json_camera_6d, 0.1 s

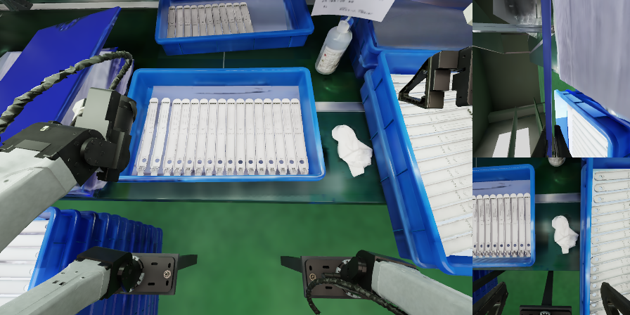R 300 -92 316, -1 -6 100, 100 3 1, 93. L -368 -20 408, -92 -10 37, 30 42 86, 7. Camera 588, -1 -39 -92
{"right": {"position": [0.300, -0.092, 0.316], "rotation": [0.029, -0.998, -0.061, 1.000, 0.028, 0.008], "gripper": 0.093}, "left": {"position": [-0.368, -0.020, 0.408], "rotation": [0.245, -0.900, 0.360, 0.298, 0.423, 0.856], "gripper": 0.007}}

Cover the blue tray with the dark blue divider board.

{"right": {"position": [0.300, -0.092, 0.316], "rotation": [0.029, -0.998, -0.061, 1.000, 0.028, 0.008], "gripper": 0.093}, "left": {"position": [-0.352, -0.042, 0.404], "rotation": [0.456, -0.828, 0.326, 0.255, 0.472, 0.844], "gripper": 0.000}}
